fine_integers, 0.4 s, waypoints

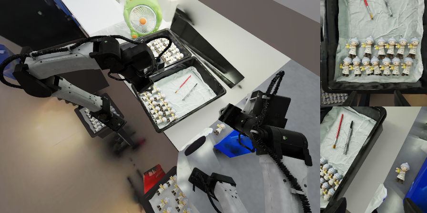R 237 -207 226, 51 30 -81, 11 -95 -29, 70. L 187 144 217, 38 -20 -90, -46 -89 0, 44. Camera -84 -90 721, 38 24 -90, 54 -84 0
23660,-20705,22604,-27245,-361,-7689,6956,18674,14379,21745,28844,-7122,6467,4363

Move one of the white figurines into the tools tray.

23651,-20708,22592,-27246,-361,-7687,7015,20092,9691,23092,26530,-10432,5134,4528
